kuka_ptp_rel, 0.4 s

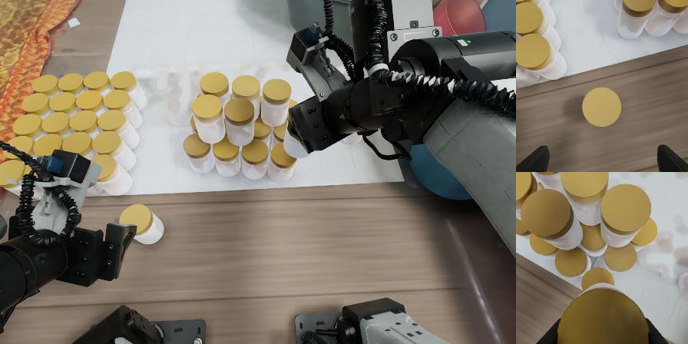R joints 8 74 70 -54 -12 -19, 314 -102 213, 49 27 -83, 50 -87 1, 55. L joints 37 40 46 -71 26 45, 164 211 173, 57 -11 -82, -24 -97 -3, 83. Camera 50 -3 550, 46 -4 -89, -4 -100 2

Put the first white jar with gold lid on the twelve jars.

R: PTP_REL {A1 2.14, A2 5.10, A3 -2.59, A4 5.73, A5 2.44, A6 0.93}
R: GRIP(41.8)
L: PTP_REL {A1 -4.16, A2 -1.09, A3 -7.76, A4 10.78, A5 -4.15, A6 -7.38}
L: GRIP(82.4)
